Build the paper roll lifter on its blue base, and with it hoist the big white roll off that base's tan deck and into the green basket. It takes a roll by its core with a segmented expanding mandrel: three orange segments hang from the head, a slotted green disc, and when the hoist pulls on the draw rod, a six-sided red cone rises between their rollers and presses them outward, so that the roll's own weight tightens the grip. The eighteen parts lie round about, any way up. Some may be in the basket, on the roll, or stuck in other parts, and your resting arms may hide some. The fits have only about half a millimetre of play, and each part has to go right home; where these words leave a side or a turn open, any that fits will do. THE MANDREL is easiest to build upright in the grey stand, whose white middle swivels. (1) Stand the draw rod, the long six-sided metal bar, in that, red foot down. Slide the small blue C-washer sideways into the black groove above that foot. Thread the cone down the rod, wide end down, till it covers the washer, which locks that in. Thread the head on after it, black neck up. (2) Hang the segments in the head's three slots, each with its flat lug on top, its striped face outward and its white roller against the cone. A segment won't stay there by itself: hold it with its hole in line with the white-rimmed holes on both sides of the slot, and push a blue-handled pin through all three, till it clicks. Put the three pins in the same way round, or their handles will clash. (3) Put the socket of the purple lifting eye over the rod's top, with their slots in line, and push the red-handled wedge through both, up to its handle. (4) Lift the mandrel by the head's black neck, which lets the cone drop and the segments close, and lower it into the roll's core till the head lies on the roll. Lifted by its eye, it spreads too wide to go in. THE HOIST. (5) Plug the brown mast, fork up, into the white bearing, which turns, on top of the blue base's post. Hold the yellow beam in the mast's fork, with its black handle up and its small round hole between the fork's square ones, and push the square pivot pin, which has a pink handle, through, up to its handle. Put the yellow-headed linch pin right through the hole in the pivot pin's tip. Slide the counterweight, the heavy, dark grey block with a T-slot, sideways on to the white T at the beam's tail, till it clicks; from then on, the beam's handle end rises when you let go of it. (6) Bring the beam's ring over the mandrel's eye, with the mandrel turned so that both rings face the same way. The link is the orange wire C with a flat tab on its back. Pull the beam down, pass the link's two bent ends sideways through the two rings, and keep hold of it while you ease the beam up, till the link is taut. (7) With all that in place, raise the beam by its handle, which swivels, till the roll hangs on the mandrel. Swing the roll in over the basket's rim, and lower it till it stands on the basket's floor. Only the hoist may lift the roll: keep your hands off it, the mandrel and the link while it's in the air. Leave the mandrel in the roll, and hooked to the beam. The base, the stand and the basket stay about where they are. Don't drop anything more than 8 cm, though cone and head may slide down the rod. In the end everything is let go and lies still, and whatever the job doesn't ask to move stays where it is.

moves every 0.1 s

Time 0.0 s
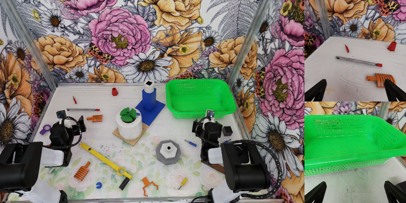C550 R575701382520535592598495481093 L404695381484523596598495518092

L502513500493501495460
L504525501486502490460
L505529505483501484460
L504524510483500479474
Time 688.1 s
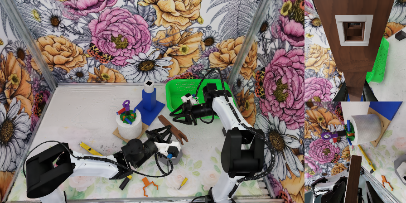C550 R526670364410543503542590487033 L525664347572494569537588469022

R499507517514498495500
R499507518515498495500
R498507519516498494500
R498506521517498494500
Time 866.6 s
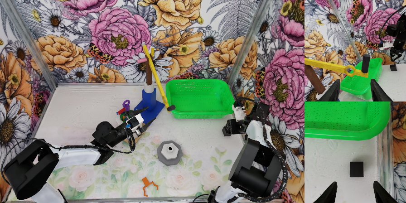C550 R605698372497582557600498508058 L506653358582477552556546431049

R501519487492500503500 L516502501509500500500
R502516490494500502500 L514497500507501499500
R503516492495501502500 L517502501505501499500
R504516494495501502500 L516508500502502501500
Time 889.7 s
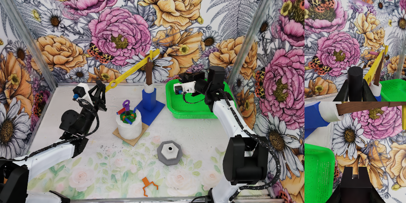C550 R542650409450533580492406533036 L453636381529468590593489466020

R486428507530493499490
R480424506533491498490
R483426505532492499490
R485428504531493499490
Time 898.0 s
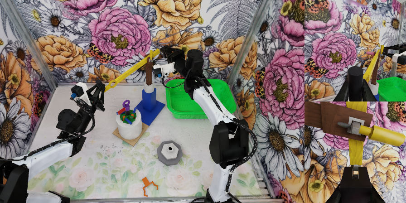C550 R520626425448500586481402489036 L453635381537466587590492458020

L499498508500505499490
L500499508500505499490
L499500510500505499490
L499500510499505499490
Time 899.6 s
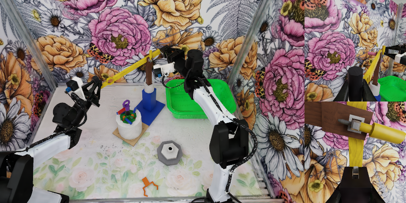C550 R520625425448500586481402489036 L449635386543467584587491452020

L496503507
L497503507
L497503506
L498502504
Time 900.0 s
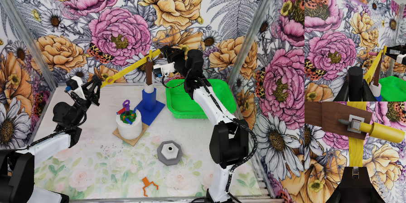C550 R520625425448500586481402489036 L448635388542467584587490452020

L499502502
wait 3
L501501501499501501490
L502501501499503501490
L501501502499503501490
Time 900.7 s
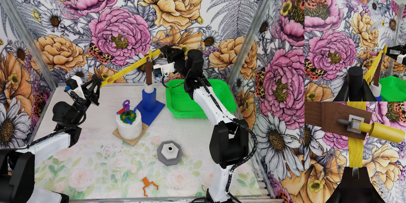C550 R520625425448500586481402489036 L448635388543467584587489451020

L501502503499503501490
L501502503
L501502503499503500490
L499502503
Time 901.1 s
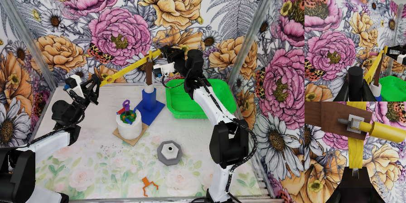C550 R520625425448500586481402489036 L448635389545467583586489450020

L498502504
L499502503
L500502501
L500502500
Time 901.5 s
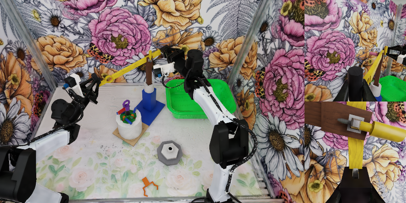C550 R520625425448500586481402489036 L447635390546467583585489449020

L500502500
L501502500
L500502500
L500502500
L500502500
L500502500
L500502500
L500502500
L500502500
L500502500
L500502500
L500502500
L500502500
L500502500
L500502500
L500502500
hold
L500502500
L500502500
L500502500
hold
L500502500
R499500502 L500502500
R498501503
R497501505 L500502500
R497501506 L500502500
R496502507 L500502500
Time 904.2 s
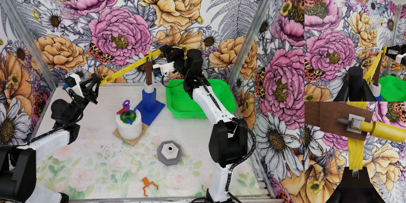C550 R519625426448500585481403488036 L447635390546467582585489448020

R496502507
R496503507 L500502501
R497503507498500500490
R496503507
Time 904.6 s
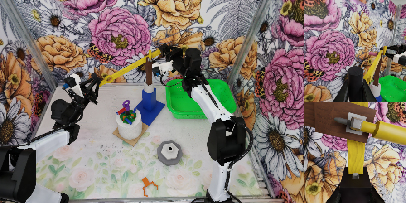C550 R518625428448499585481403488036 L447635390546467582585489448020

R496504507
R498504504
R499504502
R500504501
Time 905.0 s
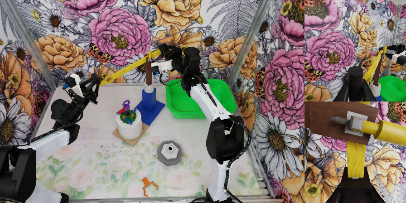C550 R517625429448499585481403488036 L447635390546467582585489448020

R500504501
R500504501
R500504501
R500504501
R500504501
R500504501
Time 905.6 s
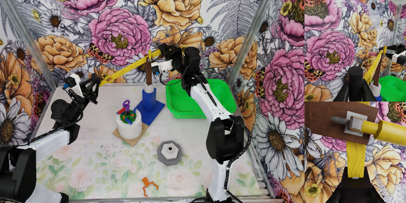C550 R517625429448500585481402488036 L447635390546467582585489448020

R500504501
R500503501
R500503501
R500503501
R500503501
R500503501
R500503501
R500503501
R500503501
R500503501
R500502500
R500502500
R500502500
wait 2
R500502501
R499503501
R499503502
R499504502
R499503502
R498503502
R499503502
R498503502
R499503502
R499503501
R499503501
R499503501
R500501500500500500523
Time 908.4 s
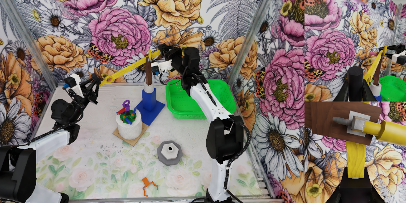C550 R517626430448501585481402489036 L447635390546467583585489448020

R501499498500500500523
R501499498500500500520
R499505497497499499500
R498509497495498499500
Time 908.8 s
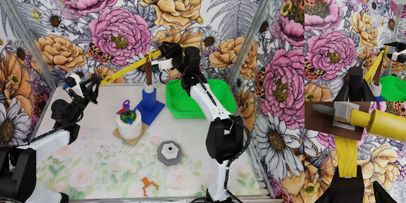C550 R518623430450497586482403486057 L447635390546467583585489449020

R498510497495498499500
R498510497495498499500
R498509497495498499500
R498509497496498499500
R498509497496498499500
R498508497496498499500
R499508497496498499500
R499505497
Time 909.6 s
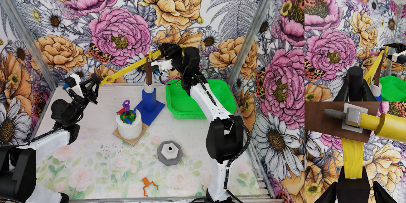C550 R518625430449499586481402488057 L447635390546467583585489449020

R500502498
hold
R501498498
R501498499
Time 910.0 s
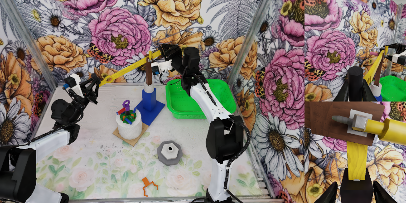C550 R517626430448501586481402490057 L447635390546467583585489449020

R501498499
R501498499
R500498499
R500498499
R501498499
R501498499
R501498499
R500497499
R500497499
hold
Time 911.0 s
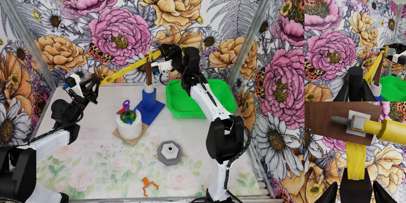C550 R517626429448501586481402490057 L447635390546467583585489449020

hold
hold
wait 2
R504493494503499500500
R507487487505497501500
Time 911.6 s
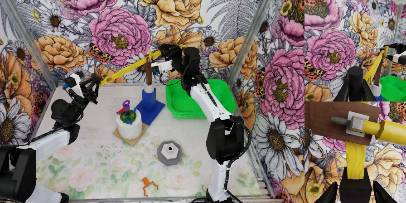C550 R518626429448501585481402490057 L447635390546467583585489449020

R508487483505497501500
R510486482505498501500
R510490484504499501500
R509496485
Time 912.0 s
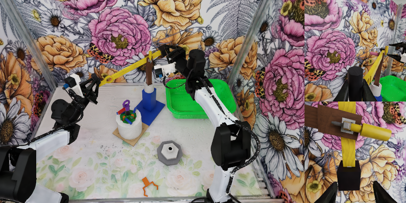C550 R520623422446499584482402487057 L447635390546467583585489449020

R508503486499499500500
R509509487496499500500
R508508488494499502500
R507508489492499504500
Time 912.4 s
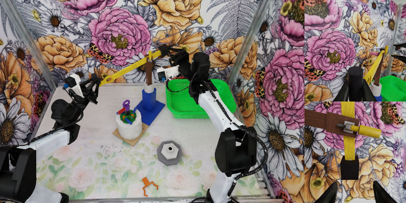C550 R523623418446499584483402488057 L447635390546467583585489449020

R504507490490499506500
R503507491488498507500
R502500491488498510500
R501493491488498511500
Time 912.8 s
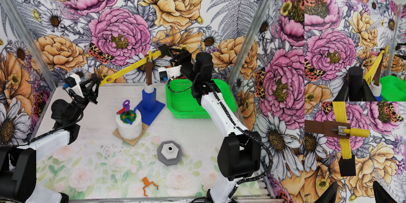C550 R524622414444501583491400496057 L447635390546467583585489449020

R500492489485497514500 L505510498493501504490
R499491487483497515500 L510519495486503509490
R497487484482496518500 L514516488483505512490
R495486482480496519500 L517515483482506515490
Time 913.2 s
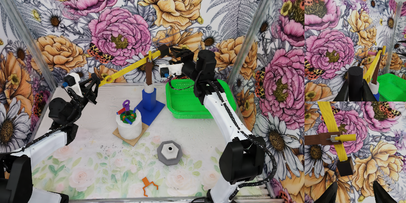C550 R524618409441504581506401510057 L448632387548472583585490448020

R493485480479496520500 L520514481482507516490
R492486480478496521500 L521515480481507516490
R494487480477496521500 L522517481480507515490
R494488480477496521500 L523518481479508515490
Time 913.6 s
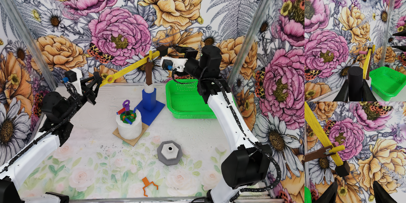C550 R523611403438506578525407527057 L453625380555481582583496444020

R494489479476496521500 L524519481478508515490
R494490479476497520500 L525520480476509514490
R494490478475497520500 L528520479475510513490
R494490478475497520500 L529521479474511513490
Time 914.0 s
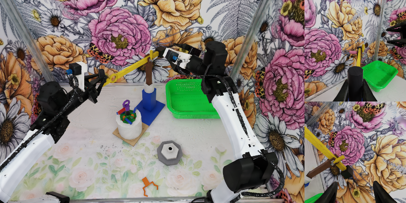C550 R523605396435508576542421544057 L461617374562493578578498438020

R494492477475497520500 L531518479474512511490
R493493477475497519500 L532516480474513510490
R494498484480497514500 L524522486477510508490
R494498484480497514500 L525520487478510506490
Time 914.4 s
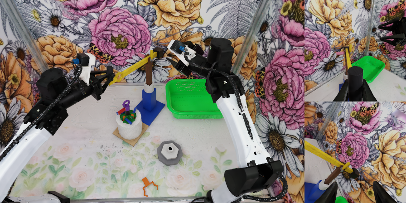C550 R522601389432509573553438558057 L470611370570504571571495430020

R494499483478498515500 L527515487478511505490
R495501486482498512500 L524517489479510505490
R495497482482498513500 L526513490478510502490
R495495479480498514500 L528508490478511500490
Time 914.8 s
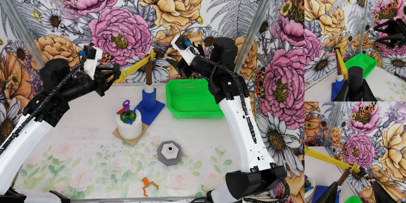C550 R522599384430512571560455566057 L477606368576510564565490425020

R495497485483498511500 L524511490480509500490
R495496483482498512500 L526507492481509499490
R495498481479498513500 L528502494481509497490
R495497477476498515500 L535496494479512495490
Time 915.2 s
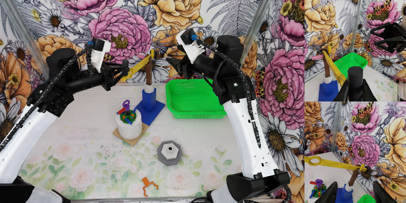C550 R522595378428513569564473572057 L485602367582513556557479421020

R495495473475498516500 L538495494479513494490
R496496471474498517500 L535493496481512493490
R496497471473498517500 L532491497482512493490
R496499472472498517500 L523491500485510494490
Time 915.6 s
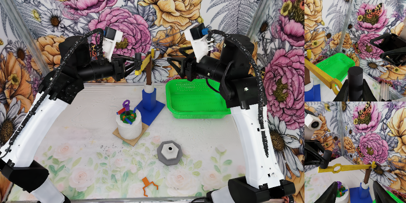C550 R522590369426513566566499575057 L496596368589512544546464419020

R496502476472498516500 L515492501488508495490
R496506484477499511500 L509497499491506497490
R497506487480499509500 L504497499493504497490
R497506490483500508500 L501497499495503498490
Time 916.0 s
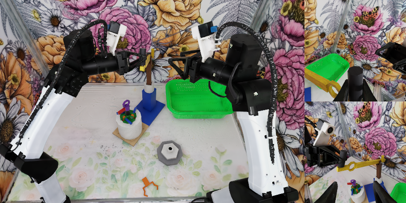C550 R523588362424515563565521573057 L499593370591511540541458419020

R497505491485500507500 L500496499496502498490
R497503492487500506500 L500495498497502498490
R497503496491499504500 L499496498497502499490
R498504497491499503500 L499497498498502499490
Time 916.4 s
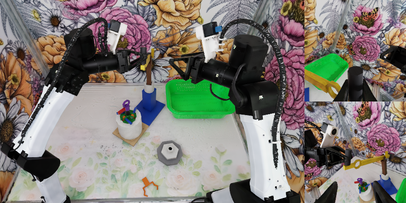C550 R523586359424515563564531570057 L499593370591510540540456419020

R498505497490500503500 L499497497
R498505496490500504500 L499498497
R498506499491500503500 L499498497
R497507501491500503500 L499498497
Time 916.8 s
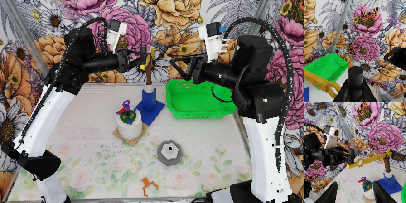C550 R523585356423515563563538568057 L499593370591510539540456419020

R496508503492499502500 L499498497
R496508504493499501500 L500498497
R496507504495499500500 L500499497
R496507504496499500500 L500499497
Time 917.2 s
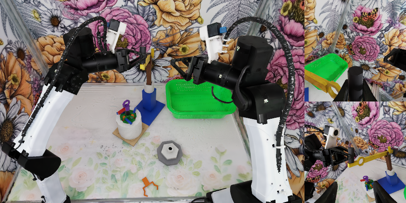C550 R523586355423515562562542566057 L499592370592510539539455419020

R496507504497499499500 L500499497
R496507505497499499500 L501499497
R497507505497499499500 L501499497
R498506506 L500499497
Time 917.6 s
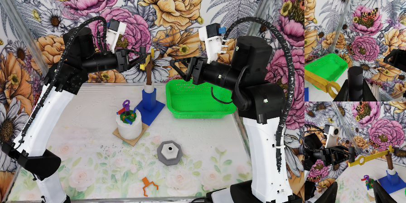C550 R523586355423516562562543566057 L499592370592510539539455419020

R498505506 L500499498
R498504504
hold
hold
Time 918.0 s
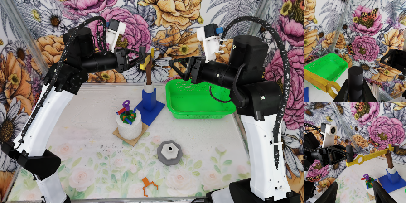C550 R522588357423518561562544565057 L499592370592510539539455420020

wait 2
L500500499500500500535
L500500500500500500535
L499499501501500500527
L499498503504498500500
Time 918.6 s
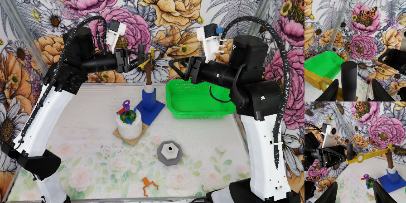C550 R522588357423518561562544565057 L499593369593511536537452421053

L499498504504497501500
L499499505504497501500
L499499505504497501500
L499499504504498501500
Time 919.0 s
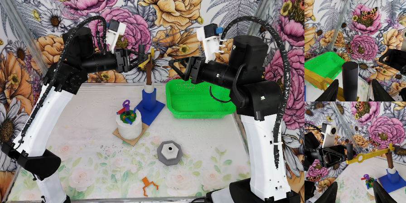C550 R522588357423518561562544565057 L499593370592511537538453420053

L499499503503499500500
L500499502
hold
hold
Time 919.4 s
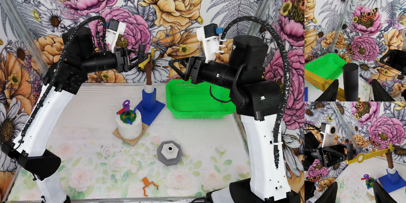C550 R522588357423518561562544565057 L499592370592510538539455420053

hold
hold
hold
L499498499
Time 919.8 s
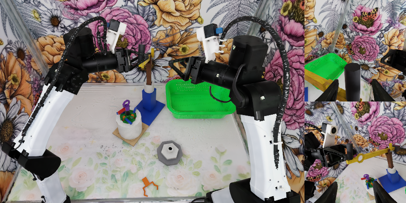C550 R522588357423518561562544565057 L499593370592510538539455420053

L499498499
L499498499
L499498499
L499498499
L499498498
L500498498
L500498498
L499498498
L499498499
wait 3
L500502500
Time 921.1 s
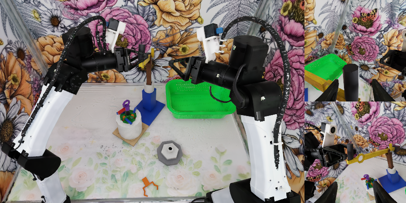C550 R522587357423518561562544565057 L499592370592510538538455419053

L500502500
R502501503500501499492 L495503495499501501500
R503502506500503499492 L489505491498503501500
R503501506500503499500 L484505489498503501500
R503501506499503500500 L480504490
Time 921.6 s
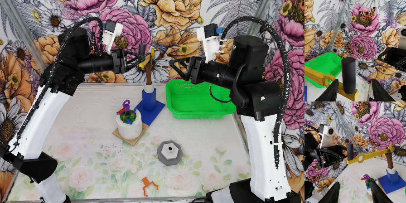C550 R522587357423518561562543566050 L497592368593510536537454419053

R502501505 L480504491498501501500
R502501505 L480506491496501501500
R502501505 L479512493493499502500
R502501505 L477518495490497503500
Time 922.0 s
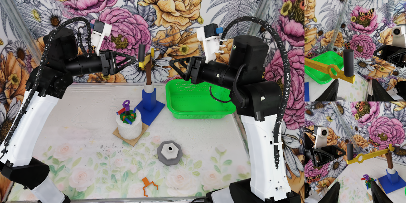C550 R522587357423518561562543565050 L489591364592510537537453420053

R502501504 L481527497486496503500
R501501504 L485532499483494504500
R501501503 L493539495480495504500
R500501502 L497544491477496505500
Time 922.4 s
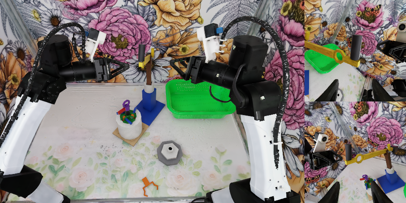C550 R523588357424518562563543564050 L484597361591518538541444428053

L498550488475496506500
L497552487474495506500
L499540491480496505500
L498541490480496505500
